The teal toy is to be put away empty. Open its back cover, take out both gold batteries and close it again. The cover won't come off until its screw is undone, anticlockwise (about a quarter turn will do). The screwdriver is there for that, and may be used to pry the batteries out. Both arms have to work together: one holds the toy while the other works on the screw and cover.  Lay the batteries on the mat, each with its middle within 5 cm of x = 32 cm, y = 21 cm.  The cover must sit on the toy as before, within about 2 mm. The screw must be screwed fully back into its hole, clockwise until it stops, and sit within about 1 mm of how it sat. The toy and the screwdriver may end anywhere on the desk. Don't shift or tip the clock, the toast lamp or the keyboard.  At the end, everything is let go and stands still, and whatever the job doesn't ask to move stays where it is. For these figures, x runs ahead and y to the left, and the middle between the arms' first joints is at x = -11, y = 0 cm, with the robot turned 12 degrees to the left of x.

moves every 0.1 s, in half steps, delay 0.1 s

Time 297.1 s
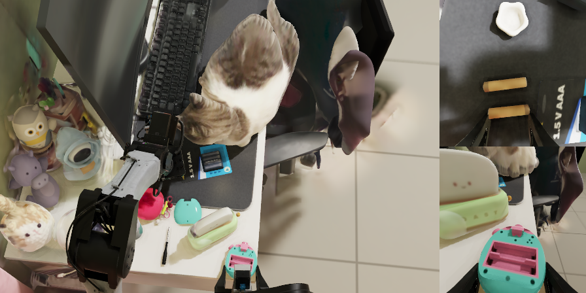C564 R517804323500530595600500500069 L473804384501594533598492518044

L498506495
L497506492
L497506492
L497506492
L497506492
L497506492
L497506492
L497506492
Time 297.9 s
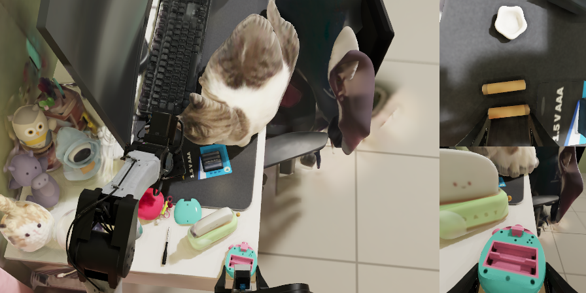C564 R517804323500530595600500500069 L473804385501594534598492518044

L498504495496500503514
L499502497495500502508
L499496497
L498492495
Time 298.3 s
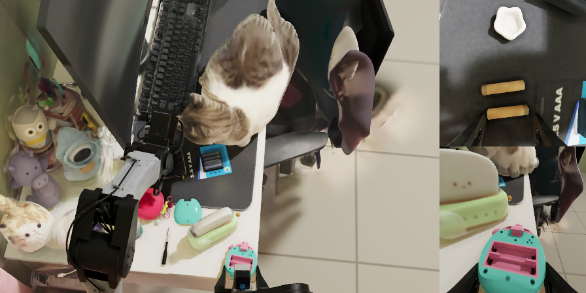C564 R517804323500530595600500500069 L473804385501594534598492518053

L500480491
L500466491
L491450478497494510500
L484432465498490521500
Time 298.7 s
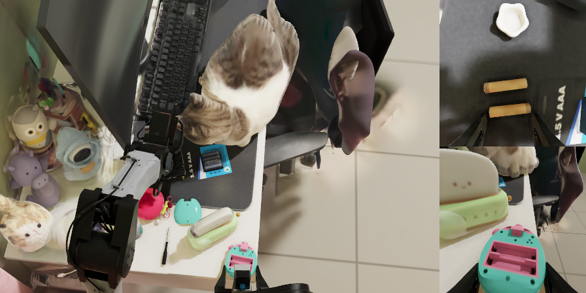C564 R517804323500530595600500500069 L472804384501595532598493518052

L483416458497488528500
L488406458498486530500
L503410454490490529500
L514412455482492527500
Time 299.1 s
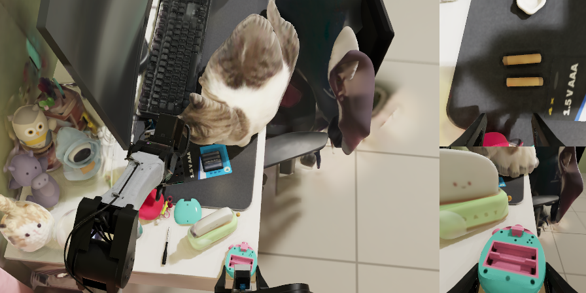C564 R517804323500530595600500500069 L470799376488596526598507521052

L521422450478488520500
L518440446476484517500
L508466448478484513500
L504484448479480510500
